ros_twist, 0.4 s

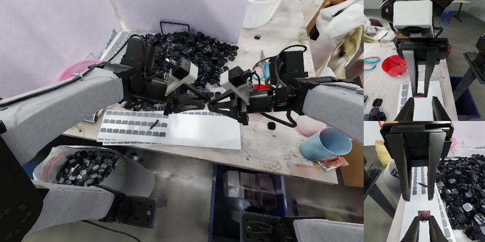R 295 -20 164, 2 94 -34, 100 -3 -4, 15. L 290 17 191, -1 -95 -31, -100 0 2, 26. Camera 56 5 553, 43 13 -90, 13 -99 -8

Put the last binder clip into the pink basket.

right_twist: {linear: {x: 0.001, y: 0.001, z: 0.001}, angular: {x: 0.01, y: -0.01, z: 0.00}}
right_gripper: {position: 0.012}
left_twist: {linear: {x: 0.000, y: 0.000, z: 0.000}, angular: {x: 0.00, y: 0.00, z: 0.00}}
left_gripper: {position: 0.026}
